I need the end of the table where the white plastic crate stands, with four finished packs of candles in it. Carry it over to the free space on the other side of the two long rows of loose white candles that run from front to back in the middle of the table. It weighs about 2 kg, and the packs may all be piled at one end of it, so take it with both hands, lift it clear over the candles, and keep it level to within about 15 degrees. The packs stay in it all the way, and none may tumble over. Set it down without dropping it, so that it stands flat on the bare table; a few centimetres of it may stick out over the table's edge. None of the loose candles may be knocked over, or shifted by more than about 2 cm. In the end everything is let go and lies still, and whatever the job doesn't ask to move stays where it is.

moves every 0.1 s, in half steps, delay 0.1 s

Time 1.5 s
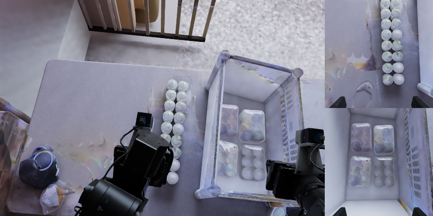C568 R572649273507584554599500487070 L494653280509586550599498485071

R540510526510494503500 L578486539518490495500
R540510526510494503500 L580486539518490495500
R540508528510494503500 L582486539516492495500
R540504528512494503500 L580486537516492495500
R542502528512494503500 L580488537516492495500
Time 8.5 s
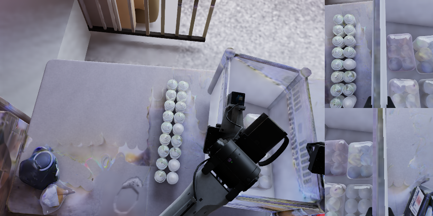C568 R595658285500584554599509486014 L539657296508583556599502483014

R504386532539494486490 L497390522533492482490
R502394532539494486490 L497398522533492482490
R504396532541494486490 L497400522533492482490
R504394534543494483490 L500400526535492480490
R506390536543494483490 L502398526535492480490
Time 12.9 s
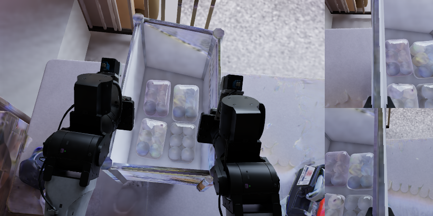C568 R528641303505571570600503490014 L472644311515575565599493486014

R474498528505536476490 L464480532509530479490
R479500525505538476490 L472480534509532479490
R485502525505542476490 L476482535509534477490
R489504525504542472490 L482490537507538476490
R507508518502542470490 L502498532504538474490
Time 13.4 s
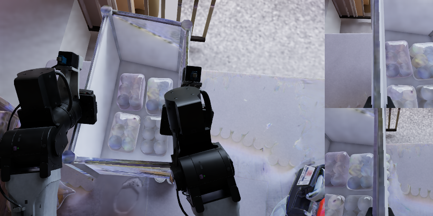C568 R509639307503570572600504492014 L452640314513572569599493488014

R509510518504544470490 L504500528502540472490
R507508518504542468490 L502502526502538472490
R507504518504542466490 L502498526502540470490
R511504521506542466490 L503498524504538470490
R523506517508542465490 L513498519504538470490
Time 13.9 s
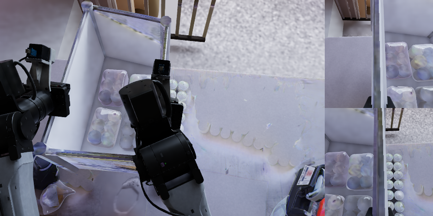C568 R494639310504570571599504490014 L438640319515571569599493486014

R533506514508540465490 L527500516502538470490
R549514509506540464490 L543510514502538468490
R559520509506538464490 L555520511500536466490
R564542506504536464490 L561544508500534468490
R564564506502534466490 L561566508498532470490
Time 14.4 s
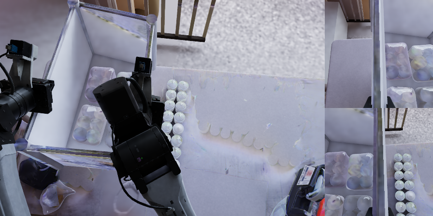C568 R488640311504570571599506489014 L432641320514571569599494485014

R560588504502530468490 L556588507496530472490
R556588499504528472490 L552582499499526476490
R558548499510526473490 L554538495507524478490
R554530501515522477490 L550518497513522481490
R550526503517520479490 L546510499515520483490
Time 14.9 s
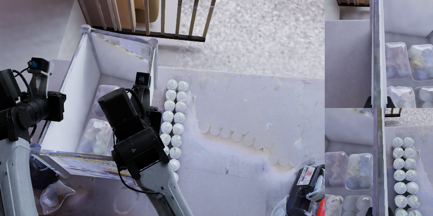C568 R488661310507577563599501487014 L432664319517578561598490485014

R548536499515520479490 L544520499513520483490
R546548495507518480490 L544538495505520482490
R547558487499518476490 L545554489497518480490
R549568477490516475490 L545568481487518479490
R552562471486514473490 L549568475481518477490
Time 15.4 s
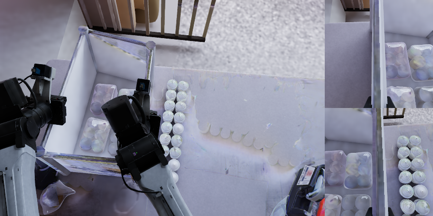C568 R486668312504574567599505488014 L430667320513574566599495486014

R552564467482514471490 L548570469477518475490
R554558465482514471490 L550564469477518475490
R554556465482514471490 L550562471479518475490
R554554467484516471490 L550560471479518475490
R556554467484516471490 L552558471479518475490
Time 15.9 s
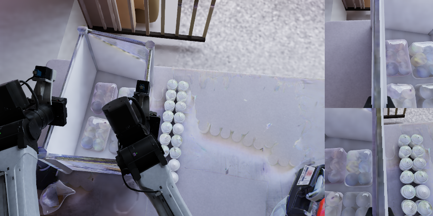C568 R486669311504575566599505488014 L430669320512575565599496487014

R556552467484516471540 L553556473478518473540
R556552467484516471540 L553556473478518473540
R554552467482514471537 L550558469478518473537
R552566461476512469509 L546580463466514474509
R544570461472510472500 L538590460462510474505
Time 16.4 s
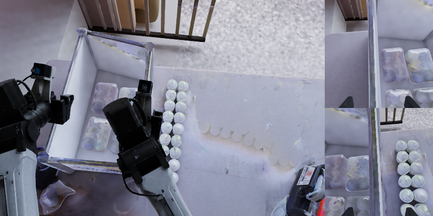C568 R489668312508571570599504485059 L432664322516569570598497481059

R536560466475506475500 L530590460463506478500
R526548470477504481500 L524582461465504482500
R517544475479502485500 L518560461469502486500
R509528477483500491525 L510522469480500493525
R505508480486498493525 L503494476488498497525
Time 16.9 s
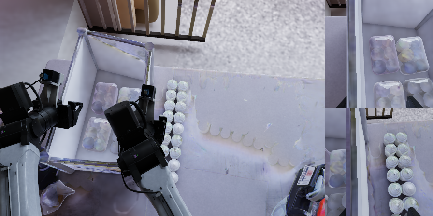C568 R492673309516575564598495481070 L435674319524575561597486479070

R497470480492496500515 L497464476492496500515
R487436485498496506500 L489434481498494506500
R477408479503494512500 L481406475503494510500
R470398468503492516500 L474396463503492514500
R465408448501490516500 L467400446503490514500
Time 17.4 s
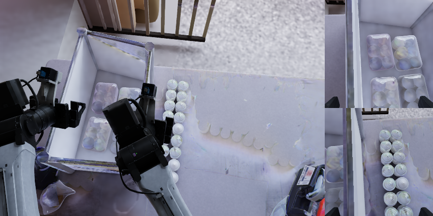C568 R492665307516576563598494481084 L435666317524576560597486479085

R464412432501488516500 L466404432503490516500
R470422434501488516500 L472422432503490514500
R475428441503490518500 L477436441501492514500
R484444461503494516500 L484456459501494512500
R487460475503494514500 L488470471499494510500
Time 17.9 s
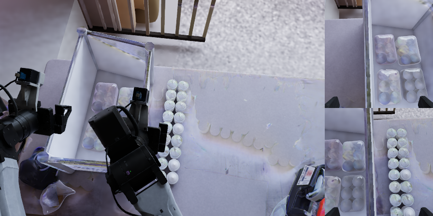C568 R488656299511577563599498485084 L430655309519576562598491482085

R487466483503494512500 L491478479498494508500
R487466487505494510500 L491476481500494508500
R487466487505494510500 L491474482502494508500
R487466487505494510500 L491474482502494508500
R489468489505496510500 L493476484502496508500
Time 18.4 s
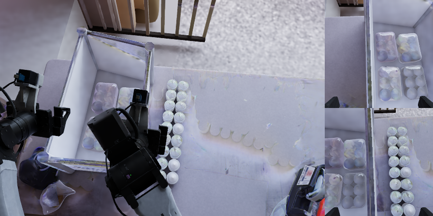C568 R487655298509578562599499486084 L430654308517577562598492483085

R494472492504496508500 L495482490
R498486496 L496490496
hold
R498508502
R500508502 L500504502
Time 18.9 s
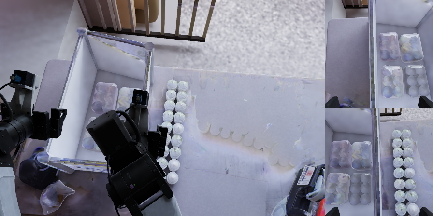C568 R486651296505576564599504487084 L429651306514577563599495484085

R500508502 L500504504
R500508502 L500504504
R500508502 L500502504
R500508502 L500502502
R500508502 L500502502
R500506502 L500504502
R500506502 L500504502
R500506502 L500504502
R500506502 L500504502
R500506502 L500504502
R500506502 L500504502
R500506502 L500502502
R500506502
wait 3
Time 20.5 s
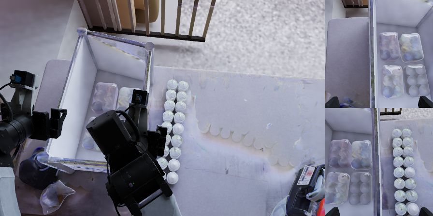C568 R486652296505577564599504487084 L429651306514577563599495484085

hold
hold
hold
hold
hold
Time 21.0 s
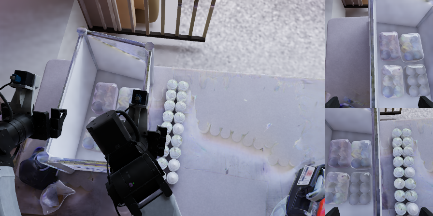C568 R486652296505577564599503488084 L429652306514577563599495484085

hold
hold
hold
hold
hold
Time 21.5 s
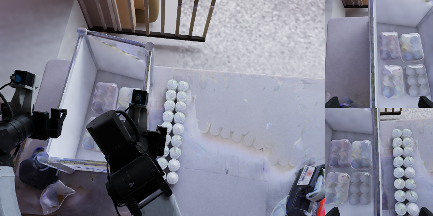C568 R486652296505577564599503488084 L429652306514577563599495484085

hold
hold
hold
hold
hold
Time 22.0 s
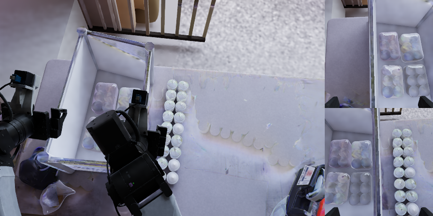C568 R486652296505577564599504488084 L429652306514577563599495484085

done
